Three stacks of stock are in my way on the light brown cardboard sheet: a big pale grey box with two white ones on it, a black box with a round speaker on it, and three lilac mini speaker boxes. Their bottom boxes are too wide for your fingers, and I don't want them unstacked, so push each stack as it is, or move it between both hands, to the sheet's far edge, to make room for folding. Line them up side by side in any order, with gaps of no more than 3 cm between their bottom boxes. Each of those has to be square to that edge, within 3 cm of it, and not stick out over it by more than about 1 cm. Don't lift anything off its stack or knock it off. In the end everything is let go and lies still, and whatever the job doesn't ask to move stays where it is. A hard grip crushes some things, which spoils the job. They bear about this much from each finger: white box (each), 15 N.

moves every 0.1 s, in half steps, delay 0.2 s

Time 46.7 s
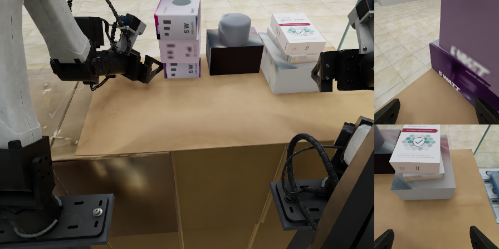C545 R568576357495560580600500506094 L469596408562537569575499434093

L553486468506512491500
L553488468506516491500
L551488468506516491500
L509498468501514494500
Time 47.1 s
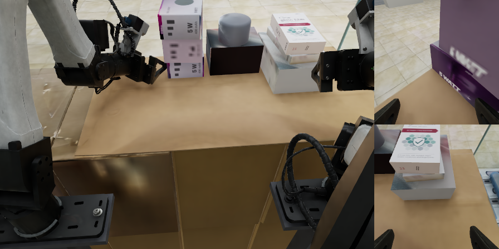C545 R568576357495560580600500506094 L471595407559536573578499437093

L469510468499512498500
L462490458494514502500
L463464450491516504500
L472434449490516507500
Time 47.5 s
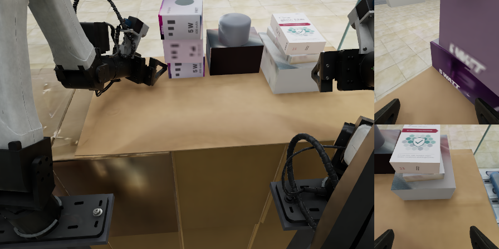C545 R568576357495560580600500506094 L469597406557537573579499439093

L481426444490518510500
L480448435483518510500
L476470431476516511500
L479482431474514509500
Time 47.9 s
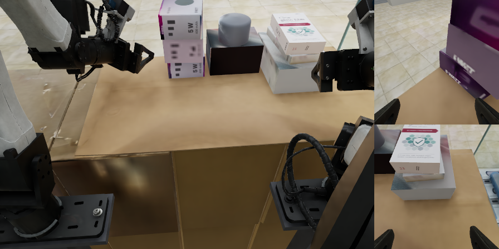C545 R568576357495560580600500506094 L463583402556540573579503439093

L482478439478514507500
L494482458486514501500
L501490474493514498500
L508498484496514495500
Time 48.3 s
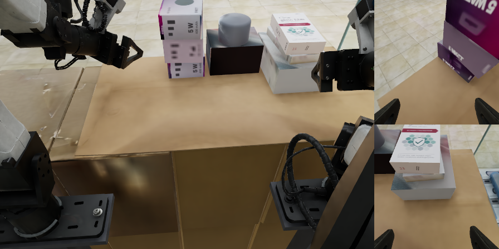C545 R568576357495560580600500506094 L458578394553551568579502438093

L510496490498514494500
L510490493502512493500
L509488496505512494500
L509486498505512494500
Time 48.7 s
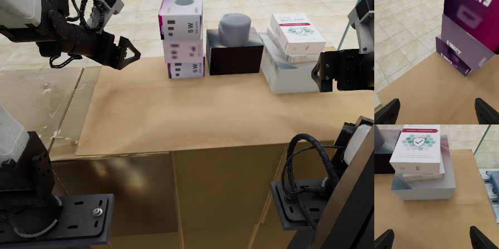C545 R568576357495560580600500506094 L457579392553555565578500437093

L509488498504510495500
L508490501502506496500
L506496498
L503502498
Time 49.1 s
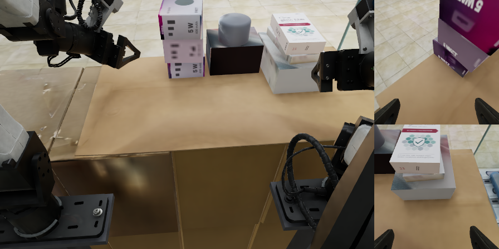C545 R568576357495560580600500506094 L458577392556552564575499434093

L502504499
L500504500
L500504500
L500504500
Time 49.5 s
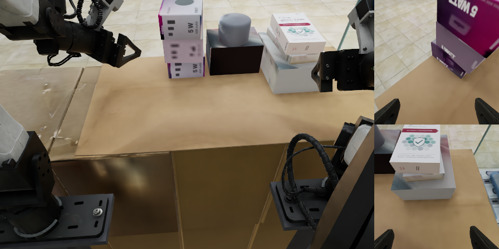C545 R568576357495560580600500506094 L458577392558551564575499433093

hold
hold
hold
hold
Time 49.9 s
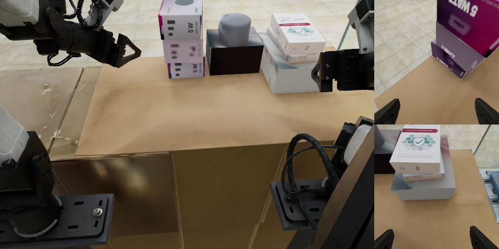C545 R568576357495560580600500506094 L458577392558551564575499433093

hold
hold
hold
hold
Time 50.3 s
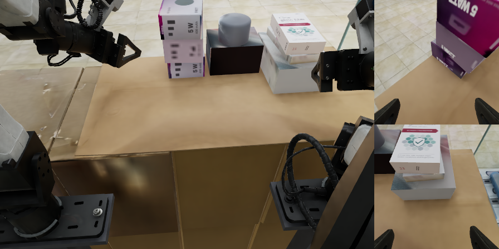C545 R568576357495560580600500506094 L458577392558551564575499433093

hold
hold
hold
hold
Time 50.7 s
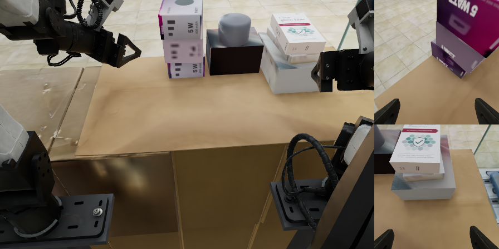C545 R568576357495560580600500506094 L458577392558551564575499433093

done
